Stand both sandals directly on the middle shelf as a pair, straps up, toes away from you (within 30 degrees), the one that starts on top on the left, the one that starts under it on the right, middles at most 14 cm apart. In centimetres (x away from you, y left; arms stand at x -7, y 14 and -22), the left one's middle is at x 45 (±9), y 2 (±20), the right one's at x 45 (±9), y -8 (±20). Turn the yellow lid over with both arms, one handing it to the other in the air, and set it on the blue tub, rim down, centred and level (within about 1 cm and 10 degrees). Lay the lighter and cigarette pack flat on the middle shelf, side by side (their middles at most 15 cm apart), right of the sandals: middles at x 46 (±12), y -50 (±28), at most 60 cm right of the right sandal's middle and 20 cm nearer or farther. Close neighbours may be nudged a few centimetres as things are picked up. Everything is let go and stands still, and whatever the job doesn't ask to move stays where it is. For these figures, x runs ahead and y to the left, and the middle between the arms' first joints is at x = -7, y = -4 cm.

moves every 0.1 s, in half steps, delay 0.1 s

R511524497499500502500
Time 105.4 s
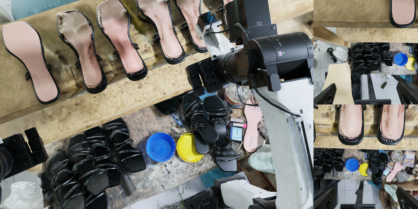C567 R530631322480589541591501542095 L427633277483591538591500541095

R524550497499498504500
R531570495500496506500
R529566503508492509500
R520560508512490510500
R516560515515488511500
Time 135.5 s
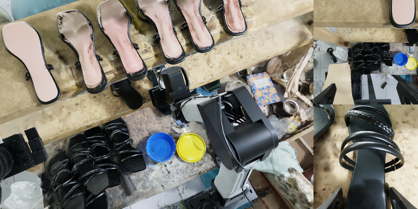C567 R502705350468572561589502545073 L427633277483591538591500541094

R514488488501502496500
R517480478499500496506
R519472472499500496506
R517472478499500496505
R519476481
R515490486
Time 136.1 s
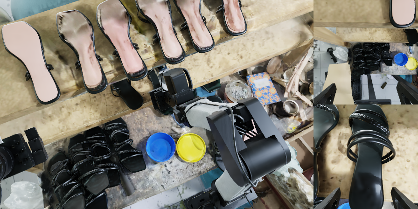C567 R504700345468572561589502545079 L427633277483591538591500541094

R513500491
R509506497
R509506499
R508502502
R507500504
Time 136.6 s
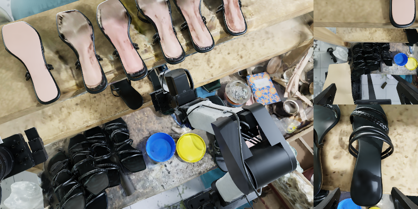C567 R505700344468574560589501545079 L427633277483591538591500541094

R507500504
R507500504
R507500504
R507500504
R507500504
R507500504
R507500504
R505500504
R503500503
hold
R503500503
R503500503
hold
R513500479
R525500453
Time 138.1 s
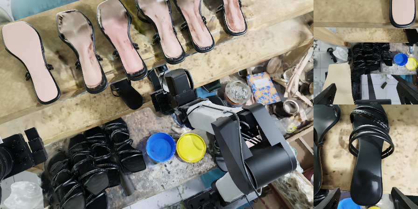C567 R506700343469574559589501546079 L427633277483591538591500541094

R539496435499506504496
R545488436498510508500
R532490464498510508500
R532498478486516510494
R531508487474522515494
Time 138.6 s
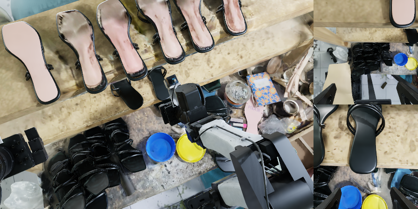C567 R513699332470574560591503542074 L427633277483591538591500541094

R537510488467528519494 L517506505497510501500
R531502495466530523500 L532514510496520501500
R525496499465532527495 L552524514492534504495
R523496499465532527500 L564532516491542503495
R525500493460534527495 L568534517492548506494
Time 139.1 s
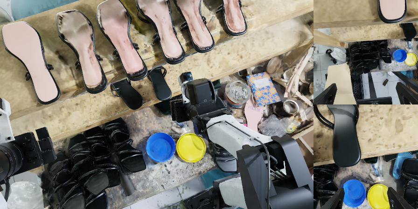C567 R521700332472581552596519522066 L434637279489593536596501527090

R524506489458534527500 L568532517493548508500
R523508486456534528500 L566536518493550508494
R522510484456534528500 L564538518493550508500
R520508481456536528495 L561542519493550508494
R519506481456536528495 L561544519493550510500
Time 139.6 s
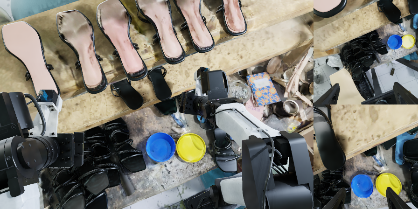C567 R528700331470587540594535494061 L449645283498595532600504494082

R519504481454536528495 L561546521493550510494
R519504481454536528500 L558550522491550510500
R517502480454536528500 L556556523489548509494
R516502476456536528500 L555562525489548509500
R514500475456536526500 L557566524489548507494
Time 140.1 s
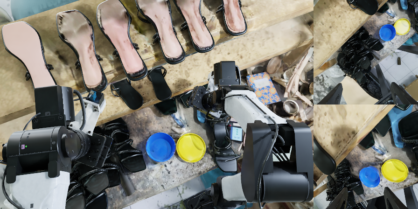C567 R532700330466590528585542468057 L461653287504596526593507464075

R514498475456538526500 L557566524489550507495
R507498479464528520500 L538546518494534506500
R507498479466526521494 L538548518494536506495
R507498479464528522494 L543552516494538506495
R505498483469524520500 L534548511492532506500
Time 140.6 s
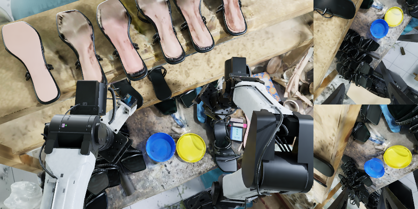C567 R536699328460590518570542442052 L472664291507598520578507438065

R507496483469526520500 L541556511489534507495
R506494481466528523500 L545558512491538508500
R505494485471524520500 L535548509494530506500
R505494483469526520500 L540556506492534506495
R504494480466528523500 L541560509492536506495
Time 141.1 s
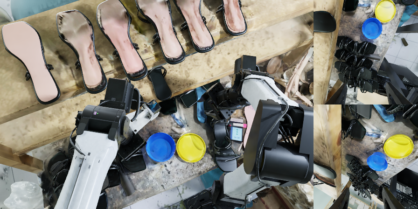C567 R539698327454588513556540427052 L482673294507599513562506422059

R503494482469524520500 L536554507492530506500
R505494483466526521500 L543562503491536508495
R504492480464528522500 L545564503491538508495
R505492483466524521500 L537556503494534506500
R506492481466526523500 L539564502492536506495
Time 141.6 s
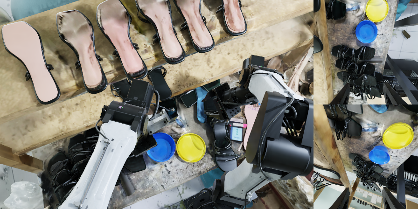C567 R543698327448585508540532414052 L491684296507599508542504409053

R505490478463528524500 L542566500494538506495
R502490480466526521500 L536558499494534506500
R502488480464528522500 L541566496491536508494
R502486480461528524500 L540568498493538508494
R502488482466526523500 L534560498494534506500
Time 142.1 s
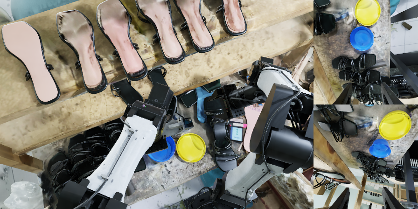C567 R545697325442581504524522406052 L500694298505600504521503402043

R504488480463528524500 L539562497494536506495
R503486478461530526500 L542564500496538505495
R502486482465526525500 L534554500496532505500
R502486482463528524500 L540558500496536505500
R502484480461528526500 L542558505499538504500
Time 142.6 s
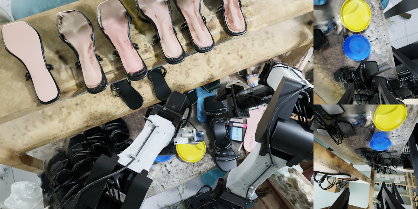C567 R549696325435576503508510401052 L508706297503600500499500400039

R502484482463526524500 L538552506499534504500
R502484482463528526500 L540560500499536504500
R502482480460528527500 L540564498499538504495
R500482481463526526500 L537558501499534504495
R502482482462528528500 L539566497499536504500
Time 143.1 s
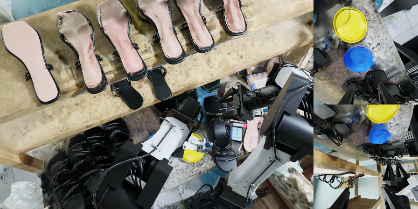C567 R552695324429570503492496400052 L516718297501600500477500403035

R502480480460528529500 L539570497499538504500
R502480482462526528500 L532562497499534504500
R502480482462526528500 L531566495499532504500
R499480483463524526500 L526564496499528504500
R499480483465524527500 L525564495499524504500
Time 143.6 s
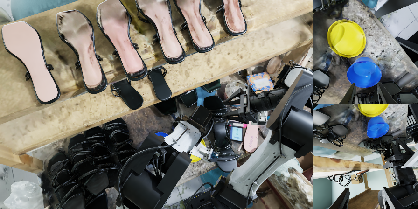C567 R555694323423564504480482404052 L524730297500600500458500409035

R497480484467520525500 L519558493499522504500
R492482485470516522500 L511540493497516503500
R491482487473514521500 L506532495497512501500
R491482487475512520500 L503530497497508501500
R493482487475512520500 L500534492497508503500
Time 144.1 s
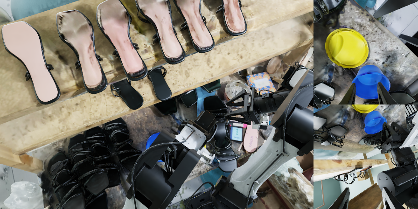C567 R557693323421561505474473407052 L527737298500600502450502414035

R493484487475512520500 L500536487494508505500
R491484487477512520500 L500534487494506505500
R491484487477512520500 L499530489496506505500
R491484487478512518500 L499528489496506505500
R491484487478510518500 L497528489496506505500
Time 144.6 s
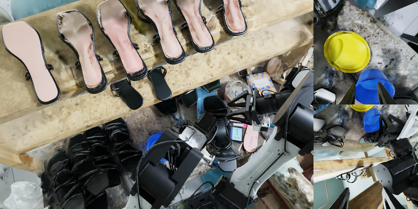C567 R558693322419559506471469409052 L528741298500600502447502415035

R491484489478508516500 L495522488494504505500
R489484488480508517500 L493518487494502505500
R489486488480506517500 L493514487494502505500
R487486488480506517500 L493514487494502505500
R489486488483506516500 L491514487494502505500
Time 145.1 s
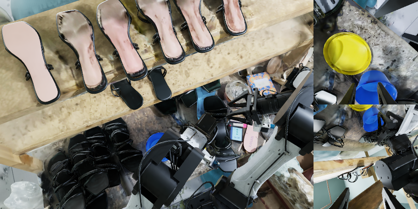C567 R558693322419558506470468410052 L529742298500600502446502416035

R489484488483506516500 L491514487494502505500
R489484488483506516500 L491514487494502505500
R489484488483506516500 L492514485494502505500
R489484488483506516500 L490514484494502505500
R489486488483506516500 L490512484494502505500
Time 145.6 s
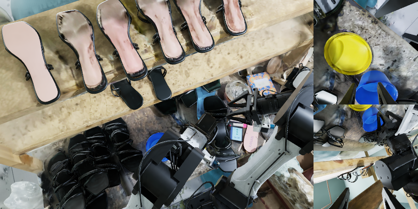C567 R558693322419558506470467410052 L529742298501600503446503416035

R489486488483506514500 L491510487494502505500
R490488491486504510500 L492512485494502505500
R490488491489502509500 L491510487494500505500
R492490491491502508500 L491510487494500505500
R492490491491502508500 L492510485494500505500
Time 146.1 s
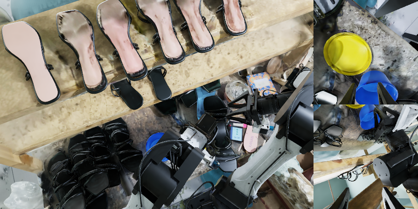C567 R557692322417555505470463412052 L529743298500600503446502416035

R492490491491502508500 L491510487494500505500
R492492491491502508500 L491510487494500505500
R492492491491502508500 L491510487494500505500
R492492491492502506500 L491510487494500505500
R492492491492502506500 L491510487494500505500
R492492491492502506500 L491510487494500505500
R492492491492500506500 L493506489495500503500
R492492491492500506500 L496502492
R494492492492500506500
